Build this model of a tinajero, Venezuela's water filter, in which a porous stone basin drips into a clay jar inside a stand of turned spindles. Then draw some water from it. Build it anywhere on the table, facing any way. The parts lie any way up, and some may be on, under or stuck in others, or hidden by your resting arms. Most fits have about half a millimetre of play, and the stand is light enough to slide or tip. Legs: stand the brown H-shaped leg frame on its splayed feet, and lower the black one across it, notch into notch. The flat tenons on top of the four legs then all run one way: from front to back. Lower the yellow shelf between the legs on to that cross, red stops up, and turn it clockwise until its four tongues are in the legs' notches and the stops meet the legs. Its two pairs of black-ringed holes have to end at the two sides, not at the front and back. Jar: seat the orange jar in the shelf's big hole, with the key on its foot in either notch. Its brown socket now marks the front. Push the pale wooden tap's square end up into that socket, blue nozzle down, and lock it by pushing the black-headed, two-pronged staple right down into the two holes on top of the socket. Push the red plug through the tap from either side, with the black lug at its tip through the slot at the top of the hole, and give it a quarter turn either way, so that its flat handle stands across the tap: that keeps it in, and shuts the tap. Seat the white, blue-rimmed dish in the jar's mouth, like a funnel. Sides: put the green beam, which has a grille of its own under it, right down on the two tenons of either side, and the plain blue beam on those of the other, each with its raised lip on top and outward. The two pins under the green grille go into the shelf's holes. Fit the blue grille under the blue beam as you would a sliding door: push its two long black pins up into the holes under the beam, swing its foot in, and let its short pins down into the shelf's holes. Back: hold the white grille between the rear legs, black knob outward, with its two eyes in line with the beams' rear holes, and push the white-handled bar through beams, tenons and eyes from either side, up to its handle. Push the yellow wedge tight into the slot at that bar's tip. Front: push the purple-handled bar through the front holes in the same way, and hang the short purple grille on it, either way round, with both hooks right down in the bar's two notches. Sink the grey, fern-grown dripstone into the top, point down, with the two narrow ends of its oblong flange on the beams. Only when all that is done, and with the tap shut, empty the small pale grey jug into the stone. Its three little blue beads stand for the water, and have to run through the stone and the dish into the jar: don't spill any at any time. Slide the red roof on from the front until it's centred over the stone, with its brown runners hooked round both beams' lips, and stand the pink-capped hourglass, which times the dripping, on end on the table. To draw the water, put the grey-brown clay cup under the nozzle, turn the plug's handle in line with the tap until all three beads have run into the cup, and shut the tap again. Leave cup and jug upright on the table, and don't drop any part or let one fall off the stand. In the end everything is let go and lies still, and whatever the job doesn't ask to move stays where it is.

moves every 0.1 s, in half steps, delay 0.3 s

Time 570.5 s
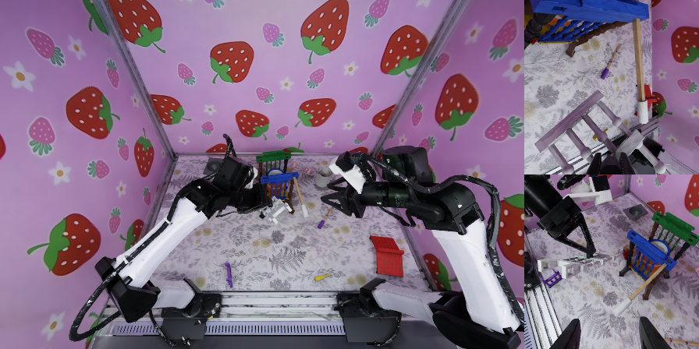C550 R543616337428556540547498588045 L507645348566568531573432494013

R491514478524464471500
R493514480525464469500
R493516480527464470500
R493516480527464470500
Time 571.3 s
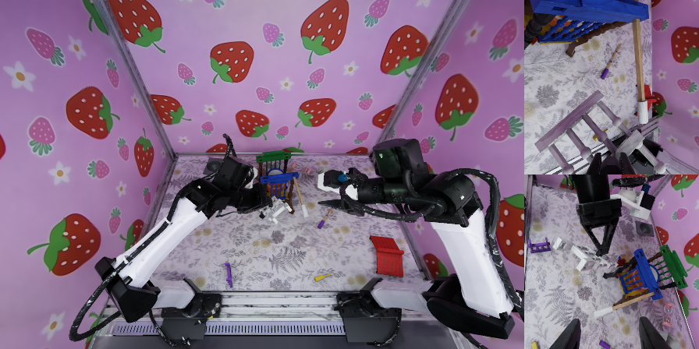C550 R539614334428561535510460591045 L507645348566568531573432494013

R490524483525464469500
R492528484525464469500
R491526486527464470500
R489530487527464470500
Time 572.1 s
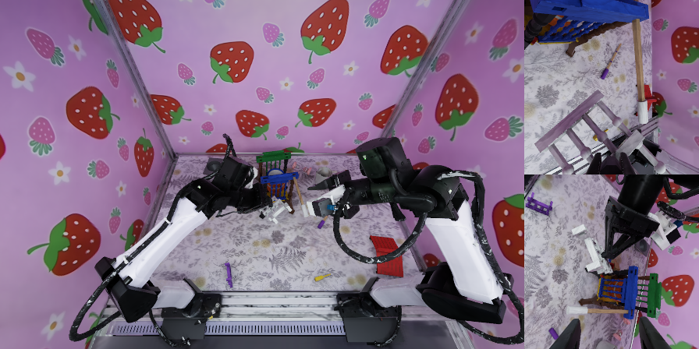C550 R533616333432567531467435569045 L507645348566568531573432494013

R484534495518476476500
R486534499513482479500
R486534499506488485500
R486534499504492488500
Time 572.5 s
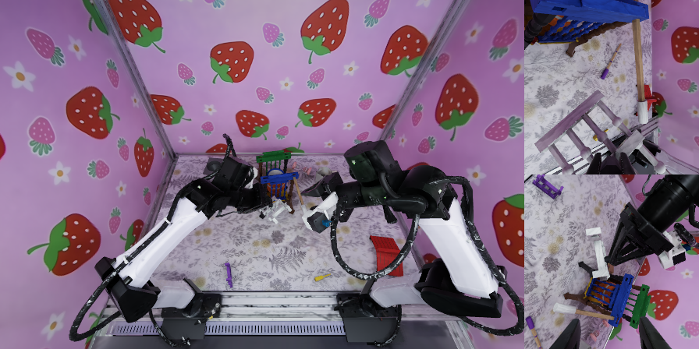C550 R530618331435570531451431553045 L507645348566568531573432494013

R486534499501494488500
R486532499500494490500
R490526497499496492500
R492526497496496492500
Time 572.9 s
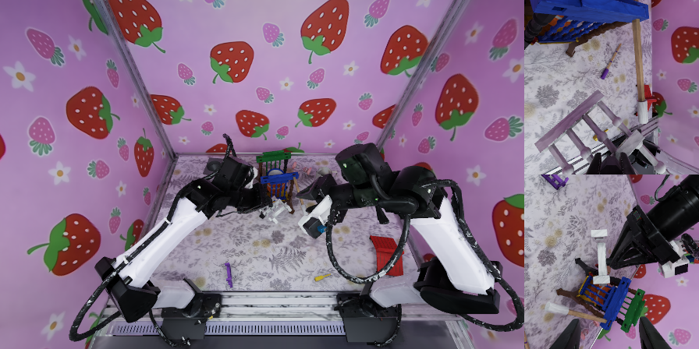C550 R528620332437571531445431546045 L507645348566568531573432494013

R495524494496498492500
R498524493495498494500
R498524493493498492500
R499524492493498492500
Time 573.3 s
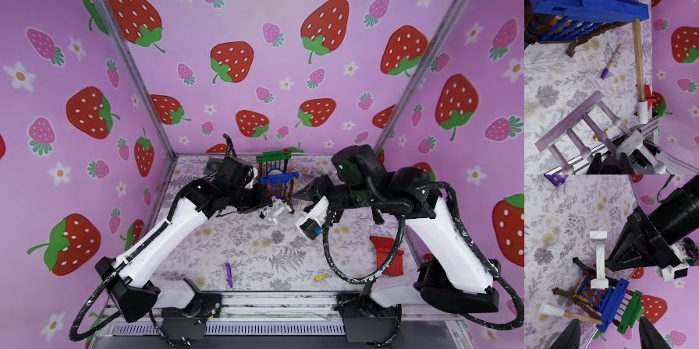C550 R527621333437570532444430544045 L507645348566568531573432494013

R500518493495498494500
R500516493494500495500
R504512495495500496500
R504508495
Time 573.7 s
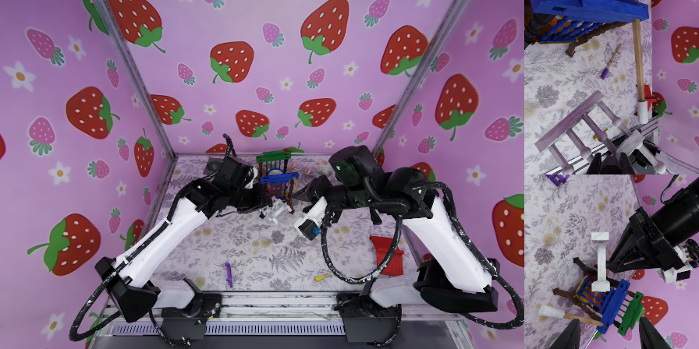C550 R526622332437571531443431544045 L507645348566568531573432494013

R502506497
hold
hold
hold
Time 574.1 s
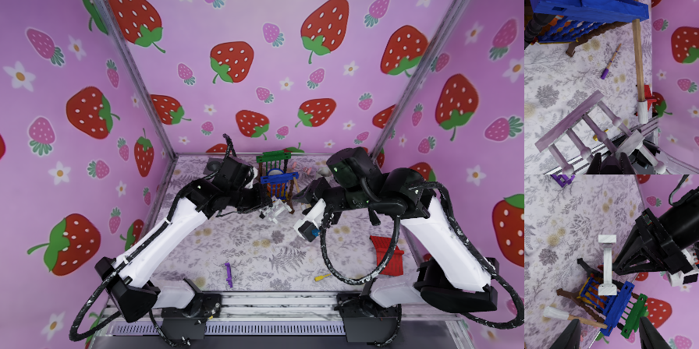C550 R526624332439573530441432545045 L507645348566568531573432494013

hold
R494504501
R488510503
R482514507
R478510509
R476508512504502505500
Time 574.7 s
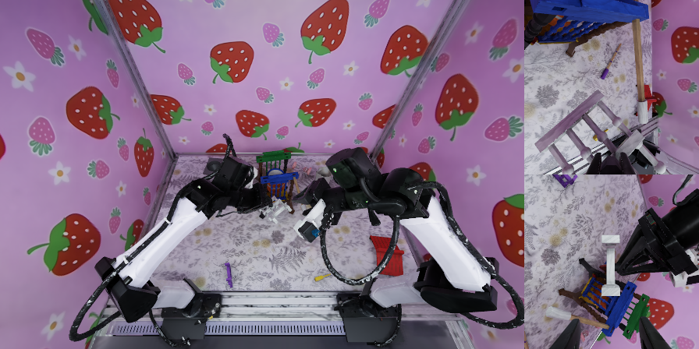C550 R526625332440574529440434546045 L507645348566568531573432494013

R475506514505504506500
R477504515505504506500
R478500516505504506500
R481496516505504506500
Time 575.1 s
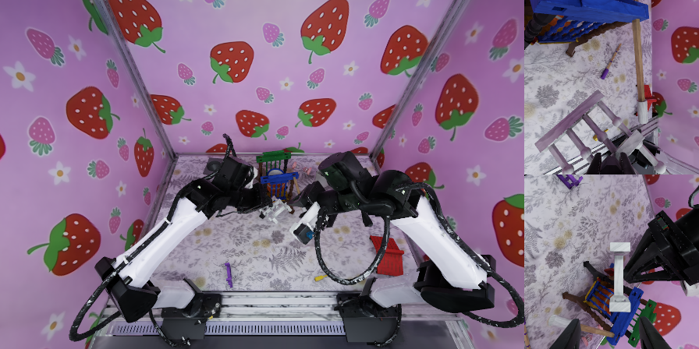C550 R524629332440576527439436546045 L507645348566568531573432494013

R481498516505502506500
R481504516506502505500
R481506516505502504500
R485500514505502504500
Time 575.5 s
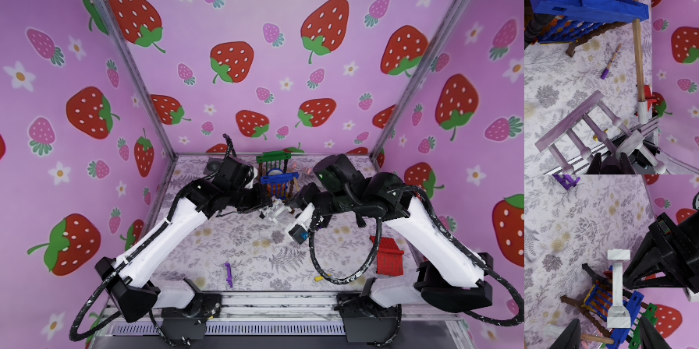C550 R522631333440575528440435547045 L507645348566568531573432494013

R488492513506502505500
R492490511506502505500
R493492510505502504500
R494494508505502504500
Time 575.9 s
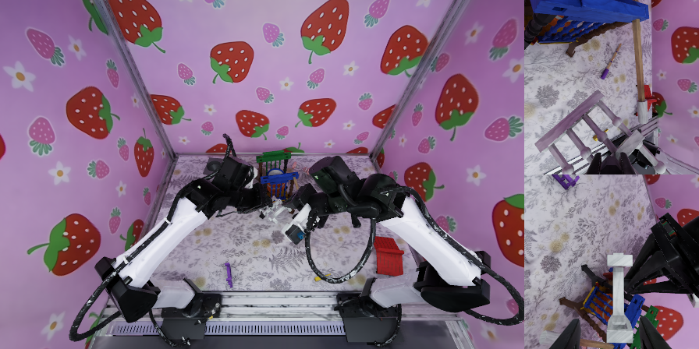C550 R520633334440575528440435546045 L507645348566568531573432494013

R494492508
R495494506
R496494505
R498496503
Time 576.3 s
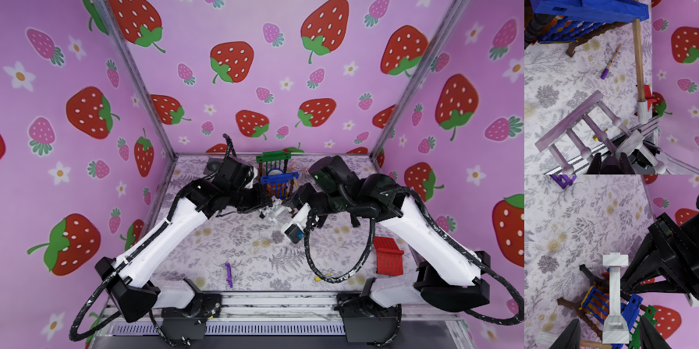C550 R520632334439574529441434546045 L507645348566568531573432494013

hold
hold
hold
hold
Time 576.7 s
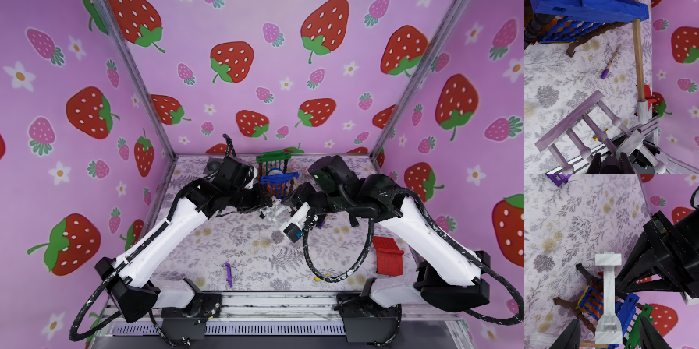C550 R519632335439573530442433545045 L507645348566568531573432494013

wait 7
R501500498500500500460
R501500498500500500460
R501500498500500500476
R500500500500500500483
R500500500500500500483
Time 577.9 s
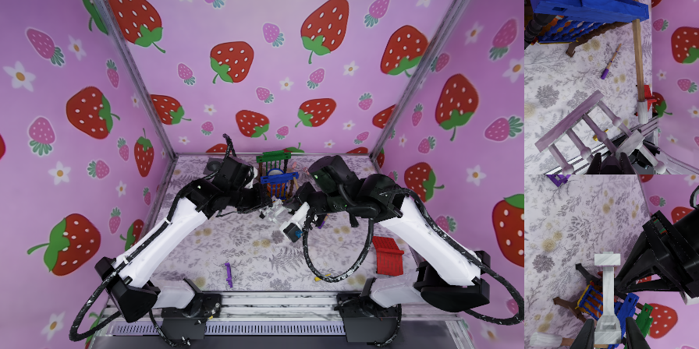C550 R519632335439573530442433545018 L507645348566568531573432494013

R501500498500500500483
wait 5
L500500500
L500500500500500500524
L500498500500500500524
L500500500500500500520
hold
hold
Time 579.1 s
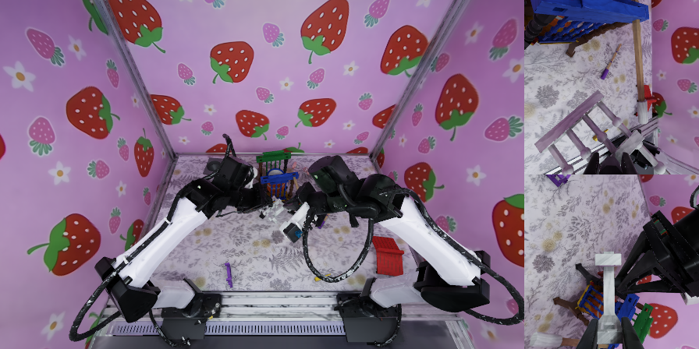C550 R519632335439573530442433545018 L507645348566568531573432494035

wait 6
L491490496
L482482491
L467468483
L455460474
L447452464
L443448456
